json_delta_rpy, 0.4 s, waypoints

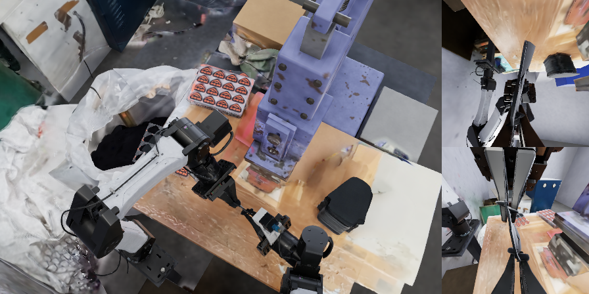R 231 39 160, 9 97 -22, 100 -8 6, 9. L 221 83 210, -7 -74 -67, 100 -9 0, 8. Camera 11 -44 1176, 29 23 -93, 62 -79 0

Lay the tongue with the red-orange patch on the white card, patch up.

{"right": {"position": {"x": 1.7, "y": -0.5, "z": -0.8}, "rotation": {"roll": -0.3, "pitch": 0.2, "yaw": -0.3}, "grip": 0.00}, "left": {"position": {"x": -0.2, "y": -0.2, "z": 0.2}, "grip": 0.00}}
